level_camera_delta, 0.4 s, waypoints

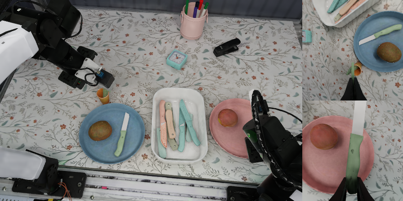R 302 607 237, 19 76 62, 95 -30 7, 18. L -146 527 365, 42 90 7, -50 29 -82, 4. Camera 703, 0 87 50, 100 0 0

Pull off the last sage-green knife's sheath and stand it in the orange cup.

R501530497485506525482 L473512514522508519496
